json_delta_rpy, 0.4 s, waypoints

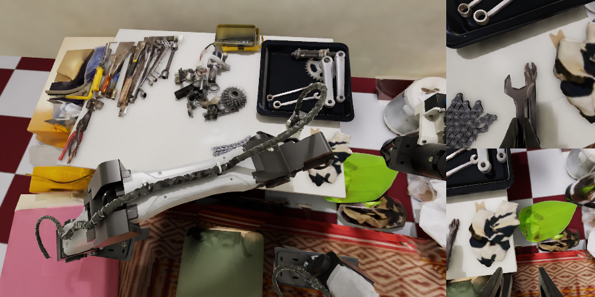R 277 -413 174, 42 -5 -90, -12 -99 0, 38. L 293 -190 77, 50 -21 -84, -35 -94 2, 8. Camera 102 -84 618, 32 9 -94, 12 -99 -6

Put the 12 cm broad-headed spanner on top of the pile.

{"right": {"position": {"x": 0.1, "y": 0.3, "z": 0.1}, "rotation": {"roll": 0.0, "pitch": 0.0, "yaw": -0.1}, "grip": 0.42}, "left": {"position": {"x": 2.8, "y": -22.8, "z": -44.0}, "rotation": {"roll": 2.2, "pitch": 1.2, "yaw": -0.9}, "grip": 0.00}}
